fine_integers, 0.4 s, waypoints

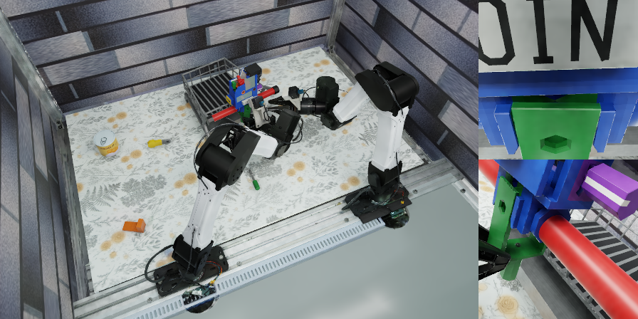R 386 -114 123, 51 86 -11, 83 -45 34, 24. L 374 -22 109, 95 17 -25, 17 -98 -3, 24. Camera -344 303 955, 55 -22 -81, -38 -92 0
38566,-11386,12281,-15820,-13116,-17303,2380,37357,-2178,10879,-23841,-1829,-18347,2366

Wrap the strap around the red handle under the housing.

38558,-11387,12269,-15820,-13116,-17303,2344,37075,-2302,11411,-23793,-2099,-18544,1354
